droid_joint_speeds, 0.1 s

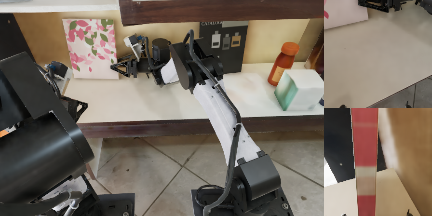R joints 19 161 108 52 -63 13, 534 159 53, 14 99 0, 96 -13 -24, 52. L joints 39 68 29 -19 50 49, 274 236 111, 75 -37 -54, -43 -90 2, 52. Camera -176 14 550, 69 -3 -72, -5 -100 -1

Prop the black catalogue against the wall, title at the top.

[-0.01, 0.01, 0.02, 0.00, -0.01, 0.00, 0.43, 0.00, 0.00, 0.00, 0.00, 0.00, 0.00, 0.42]
